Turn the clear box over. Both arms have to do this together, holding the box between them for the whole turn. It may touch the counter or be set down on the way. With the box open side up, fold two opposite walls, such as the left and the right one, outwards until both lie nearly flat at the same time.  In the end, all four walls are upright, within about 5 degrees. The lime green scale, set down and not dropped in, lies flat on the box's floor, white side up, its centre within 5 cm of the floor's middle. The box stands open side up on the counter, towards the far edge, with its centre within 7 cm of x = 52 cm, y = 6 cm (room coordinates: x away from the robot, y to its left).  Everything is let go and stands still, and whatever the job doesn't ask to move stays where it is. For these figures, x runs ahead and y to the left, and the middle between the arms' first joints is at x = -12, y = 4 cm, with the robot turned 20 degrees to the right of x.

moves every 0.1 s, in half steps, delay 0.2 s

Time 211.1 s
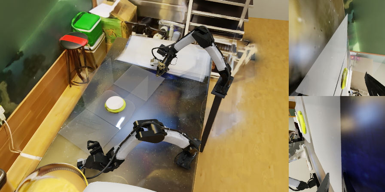C548 R518809574448558437537581545021 L423800418441532574486405529090

R486402471500512506505 L533398506543524514500
R482392462498512505510 L541370515546530516500
R480390457495514504508 L549346518546536517500
R486420467497512503512 L551366518538536512500
R484418461494514502509 L559358527533540506500
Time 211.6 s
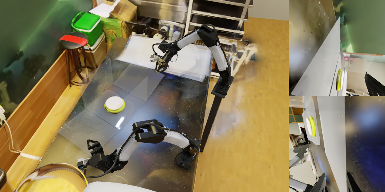C548 R516795571442557441539582542034 L423796418436518575494402519091

R480412457494516502505 L564342534526542511500
R484428463496512502509 L558348530520542516500
R494448474498508501509 L552362521513538516500
R483440470497512503505 L560358535510540518500
R484448477500510504500 L560370533506540519500
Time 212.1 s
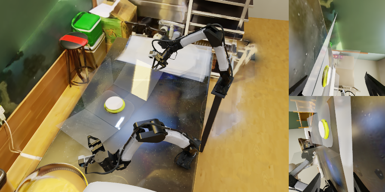C548 R512782564438554444540584537051 L425787420438507578493400503091

R472420455499512507500 L569348549505542522500
R479430470500510506508 L564360545504542524500
R483440481501508508508 L559376538501540523500
R468422470501512513500 L569374551501542519500
R453402450500516515500 L583360569500542520500
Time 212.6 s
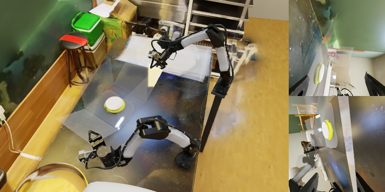C548 R509778558436555446544584533059 L428779423440503580494400499091

R458406452500512515509 L579360564499542524500
R474420474501508513509 L565374546500540526500
R474428479500512511500 L569388545500536522500
R461422464501516513500 L580390555498538516500
R466426465501514513500 L575390553497536519500
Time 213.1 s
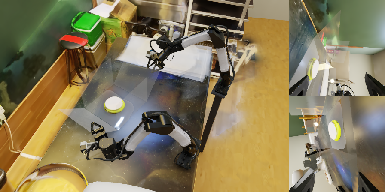C548 R504771551432553449544585530069 L431770430444502583494400499091

R467428462499512513500 L573378554496536528500
R462430462498516512507 L579382558496536528500
R452424448499518513507 L589384571497536525500
R461434458499514513500 L579390560498536527500
R464452467498514510500 L575394553500534526500
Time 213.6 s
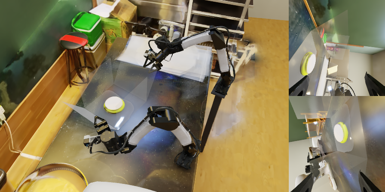C548 R499764543428551454544586526074 L436766438447505585490401499091

R457466466498516505505 L580402555499532524500
R444462450497518508505 L591402572500534522500
R458470457498514505500 L583400563500534526500
R474482480499512503500 L568404538502532525500
R472484486500512504500 L567414530503530523500
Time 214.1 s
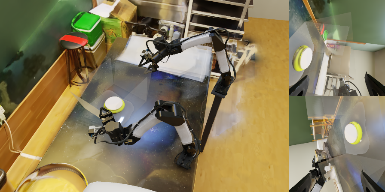C548 R492756533423547457541588522080 L443761449451506587491400502091

R465484474500512504500 L574418542502532521500
R461486460500510504500 L580416551503532523500
R462488457500510504500 L581412553504532524500
R470490469499508503500 L573414539504530524500
R476490480501508502500 L565414531504530524500
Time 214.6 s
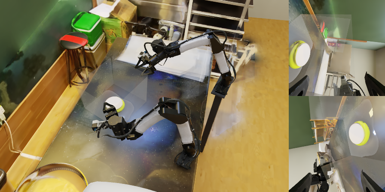C548 R487754527420545460541589519080 L447760455453507588490400503091

R487490490501506502500 L561414520506532524500
R495490493 L559416516506534524500
R508490508 L549416503505534522500
R518492523 L540416487505534522500
R540492539502500504509 L532414463506534524500
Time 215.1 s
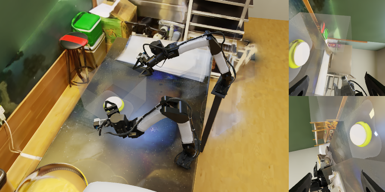C548 R485754526419546463542589518080 L448760457451508587491400504091

R555486548502500504509 L527410450506536526500
R551468550501500508500 L526416448506534526500
R548456536500500511500 L539424458506536524500
R547464519502498510500 L551426467503536523500
R544474512502496506500 L555422470504536524500
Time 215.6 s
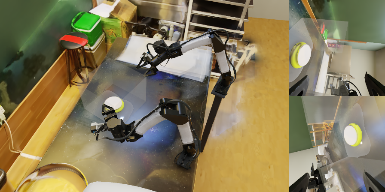C548 R491757532420547464544588517089 L445759449451507587491400503091

R538478512502498506500 L555416475504534529500
R532478515502498506500 L552412480504534529500
R530478514503500507500 L554414484504534529500
R523476514501500508500 L551408487504534531500
R523476512503500507500 L551406487504532531500
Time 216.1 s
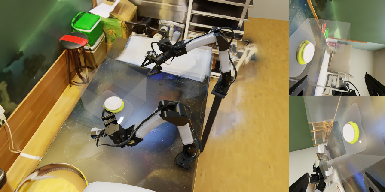C548 R498757533420547463544588517089 L446761443452508588488401503091

R524478511502500506500 L553408486505532528500
R524476511503500507500 L552406485505532528500
R518476512503500507500 L553406491505532528500
R513476510503500507500 L550406496505532528500
R509480511502500506500 L550406501504532529500
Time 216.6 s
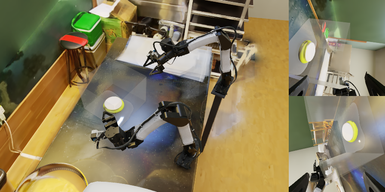C548 R501756534420547463544588517089 L447761440453508588488401503091

R509480511502500506500 L550406501504530529500
R509480511500500506500 L548402500504530531500
R508480510502500506500 L546398500505530533500
R508482508502500506500 L545406505505530528500
R505488502 L548430510506530519500
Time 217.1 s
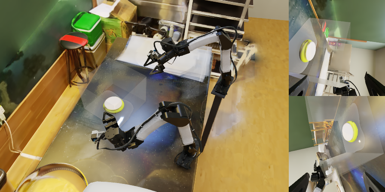C548 R502756534419546464543589517089 L448760439453507588490401503091

R503496501 L542460513506528508500
L535486511504524500500
L528496510506518498500
L523496508503514501500
L518502506503510497500
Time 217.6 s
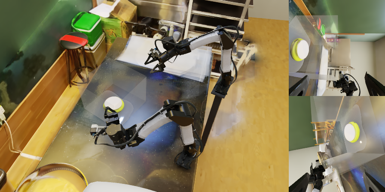C548 R503753535418545464541589518089 L451750439460502592501400503091

L510506504502506495500
L504504500
L500504500
L500504500
L498504501
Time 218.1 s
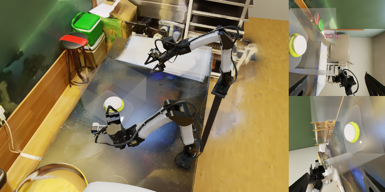C548 R503753535418545464541589518089 L453749440465501594501400501091

L498504501
L497504499
L498506501
L498506501
L498506501
L500506500
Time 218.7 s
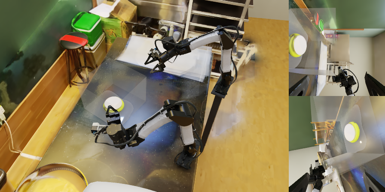C548 R503753535418545464541589518089 L453749440466500594502400501091

L500506500
L500506500
hold
hold
hold
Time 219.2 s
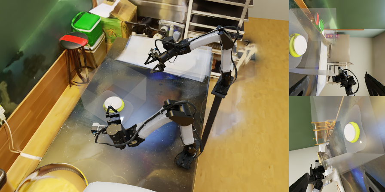C548 R503753535418545464541589518089 L453749440465501594501400501091

hold
hold
hold
hold
hold
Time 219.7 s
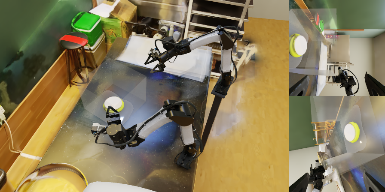C548 R503753535418545464541589518089 L453749440465501594501400501091

hold
